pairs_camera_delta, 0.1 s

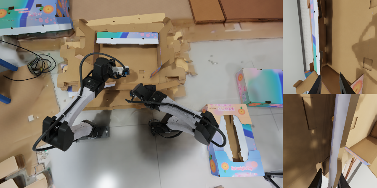R 55 -32 961, 8 -40 91, -5 -92 -40, 23. L -155 -180 901, 24 -60 77, -2 79 62, 28. Camera 1017, 3 -36 -93

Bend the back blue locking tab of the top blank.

R: position x=-10 y=+11 z=-37 rotation rx=+1.0 ry=-4.2 rz=+1.5 grip=+1 | L: position x=+3 y=+60 z=-34 rotation rx=-6.6 ry=+6.9 rz=+3.5 grip=+1
